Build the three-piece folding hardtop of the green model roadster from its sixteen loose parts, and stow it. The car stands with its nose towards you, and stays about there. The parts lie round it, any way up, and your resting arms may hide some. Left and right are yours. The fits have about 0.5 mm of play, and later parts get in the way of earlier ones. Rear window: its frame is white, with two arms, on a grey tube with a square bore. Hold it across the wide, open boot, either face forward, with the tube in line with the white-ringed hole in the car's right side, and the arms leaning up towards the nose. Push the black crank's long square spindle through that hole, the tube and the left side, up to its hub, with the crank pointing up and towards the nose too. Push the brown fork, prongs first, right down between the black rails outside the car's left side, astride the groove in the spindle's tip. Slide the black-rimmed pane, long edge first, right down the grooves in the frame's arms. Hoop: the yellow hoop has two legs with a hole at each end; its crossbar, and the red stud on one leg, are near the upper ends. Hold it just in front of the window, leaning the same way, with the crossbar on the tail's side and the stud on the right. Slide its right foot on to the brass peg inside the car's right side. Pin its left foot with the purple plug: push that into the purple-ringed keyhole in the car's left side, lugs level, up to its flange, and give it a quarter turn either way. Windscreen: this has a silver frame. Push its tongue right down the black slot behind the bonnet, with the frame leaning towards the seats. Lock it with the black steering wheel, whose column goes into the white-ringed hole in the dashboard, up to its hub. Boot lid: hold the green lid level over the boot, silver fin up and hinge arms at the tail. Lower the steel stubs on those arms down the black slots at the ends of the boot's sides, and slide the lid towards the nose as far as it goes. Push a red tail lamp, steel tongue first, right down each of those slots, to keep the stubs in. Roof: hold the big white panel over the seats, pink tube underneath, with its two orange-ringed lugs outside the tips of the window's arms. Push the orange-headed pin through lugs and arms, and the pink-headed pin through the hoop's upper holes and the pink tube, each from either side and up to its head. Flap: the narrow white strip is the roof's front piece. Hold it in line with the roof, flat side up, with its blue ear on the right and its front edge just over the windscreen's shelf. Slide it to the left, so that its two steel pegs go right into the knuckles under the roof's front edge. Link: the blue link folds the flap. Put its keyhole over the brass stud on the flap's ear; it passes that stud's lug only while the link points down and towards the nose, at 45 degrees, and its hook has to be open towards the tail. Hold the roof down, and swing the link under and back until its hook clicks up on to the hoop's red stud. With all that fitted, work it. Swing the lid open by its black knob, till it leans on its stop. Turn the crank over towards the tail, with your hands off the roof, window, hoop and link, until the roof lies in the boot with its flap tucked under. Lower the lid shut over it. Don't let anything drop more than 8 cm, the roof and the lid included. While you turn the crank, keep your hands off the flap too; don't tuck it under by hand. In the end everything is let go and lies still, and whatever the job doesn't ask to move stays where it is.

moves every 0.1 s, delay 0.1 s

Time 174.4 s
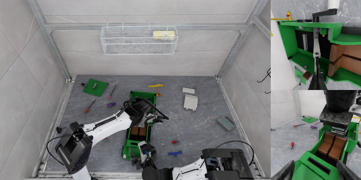C550 R501691327459517589591502541076 L505690369509582556490557418003

L498510503
L498509502
L498509502
L498509503
